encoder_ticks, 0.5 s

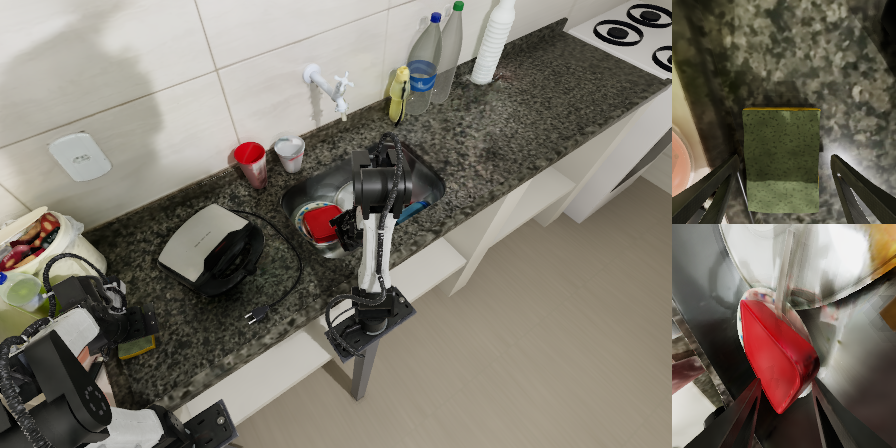R joints -32 108 22 28 -26 61, 293 -327 78, 64 12 -76, -76 -4 -65, 52. L joints 4 86 38 -24 5 15, 287 236 148, 33 -6 -94, -21 -98 0, 94. Camera -211 -8 967, 49 -30 -82, -55 -84 -1
1681,3273,2301,2361,1751,2741,52,2093,3022,2480,1779,2105,2222,94

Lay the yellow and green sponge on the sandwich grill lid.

1688,3274,2309,2363,1766,2741,53,2066,3041,2458,1821,2097,2187,94
